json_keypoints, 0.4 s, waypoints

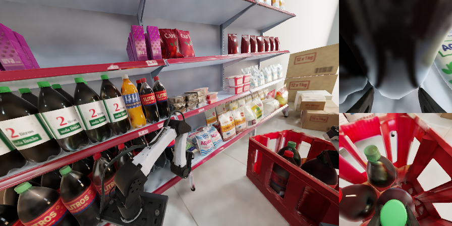R 335 -453 152, 78 -8 -61, -12 -99 -1, 29. L 404 276 39, 73 61 -31, 63 -77 -3, 60. Camera -148 68 590, 91 29 -30, 25 -95 -18
{"right": {"points": [241.1, -443.0, 225.7, 338.1, -429.0, 152.4, 332.4, -477.3, 151.7]}, "left": {"points": [316.9, 202.7, 76.8, 429.7, 244.7, 37.9, 378.7, 306.9, 40.3]}}

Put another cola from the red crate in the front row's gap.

{"right": {"points": [244.1, -444.2, 228.7, 340.3, -444.1, 156.3, 338.1, -464.0, 156.2]}, "left": {"points": [320.4, 200.4, 76.0, 434.1, 239.9, 37.4, 384.7, 302.5, 38.1]}}
